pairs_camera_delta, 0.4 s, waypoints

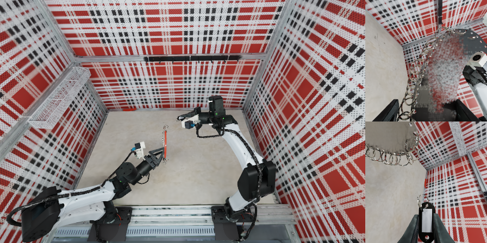R 3 -18 754, -90 -1 44, -12 -95 -29, 21. L -97 146 727, 71 -59 39, 16 -41 -90, 71. Camera 894, -2 -64 -77

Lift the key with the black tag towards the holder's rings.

R: position x=-14 y=+5 z=-28 rotation rx=+2.3 ry=-0.4 rz=-8.3 grip=-17 | L: position x=+0 y=+0 z=-1 rotation rx=+0.1 ry=+0.2 rz=-0.2 grip=-32
